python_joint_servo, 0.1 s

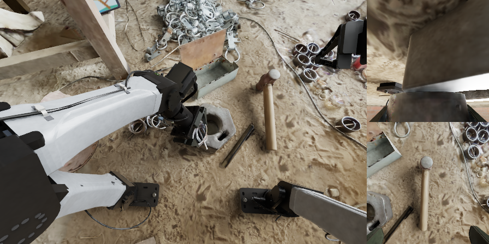R joints -12 77 98 -83 -6 -12, 280 -271 307, 49 1 -87, 2 -100 1, 92. L joints -32 89 54 -47 35 -105, 187 0 79, -20 -54 -81, 94 -33 -1, 77. Camera 38 26 542, 38 6 -92, 5 -100 -4
right.servo_j([-0.217, 1.343, 1.708, -1.440, -0.113, -0.213])
right.gripper.move(0.092)
left.servo_j([-0.559, 1.553, 0.948, -0.827, 0.608, -1.836])
left.gripper.move(0.077)

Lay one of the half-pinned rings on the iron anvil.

left.gripper.move(0.041)
